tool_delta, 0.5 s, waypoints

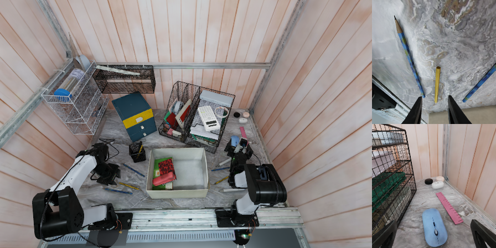R 307 764 483, 33 10 94, 94 5 -34, 97. L -365 821 289, 17 98 -6, 29 1 96, 34. Camera 886, 0 77 63, 100 0 0

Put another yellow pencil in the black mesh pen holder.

R500500500 L503507553498501500499
